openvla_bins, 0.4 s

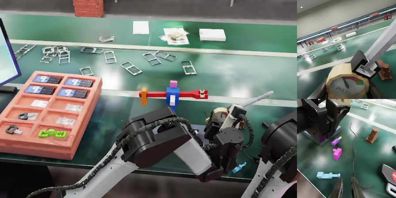R 345 186 809, -39 -19 90, 87 -39 30, 16. L 243 61 868, 13 -64 76, 95 31 9, 58. Camera 730, 0 -76 -64

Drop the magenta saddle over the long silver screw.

128 128 128 128 128 128 47 108 161 134 126 117 137 46
